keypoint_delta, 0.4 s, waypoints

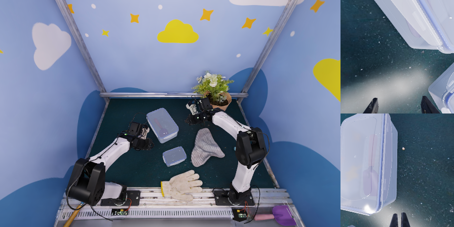R 120 743 547, -58 75 32, 78 40 47, 0. L -121 803 398, 40 87 29, 92 -35 -20, 46. Camera 876, 1 77 64, 100 -1 0

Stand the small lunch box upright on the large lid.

R500493498497497503496497503 L509511468537478478528477548
